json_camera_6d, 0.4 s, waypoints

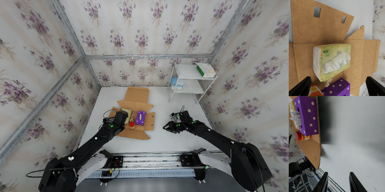R 171 258 719, -70 35 62, 70 51 50, 36. L -189 179 727, -16 -7 98, 12 -99 -5, 90. Camera 788, 1 -64 -77
{"right": {"position": [0.171, 0.258, 0.719], "rotation": [0.144, -0.788, 0.599, 0.700, 0.509, 0.501], "gripper": 0.036}, "left": {"position": [-0.189, 0.179, 0.727], "rotation": [-0.979, -0.108, -0.171, 0.118, -0.992, -0.051], "gripper": 0.090}}

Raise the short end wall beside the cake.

{"right": {"position": [0.116, 0.249, 0.731], "rotation": [0.172, -0.761, 0.626, 0.502, 0.614, 0.608], "gripper": 0.028}, "left": {"position": [-0.189, 0.179, 0.727], "rotation": [-0.979, -0.108, -0.171, 0.119, -0.992, -0.051], "gripper": 0.090}}
